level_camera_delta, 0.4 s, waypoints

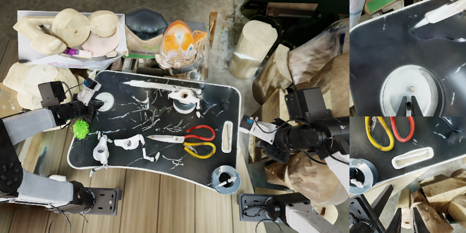R 241 581 114, -23 97 12, 45 0 89, 18. L -313 707 300, 39 76 52, 81 -2 -59, 8. Camera 712, -2 95 32, 100 3 0

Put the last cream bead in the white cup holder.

R498501501500499500501 L503500501501501500492
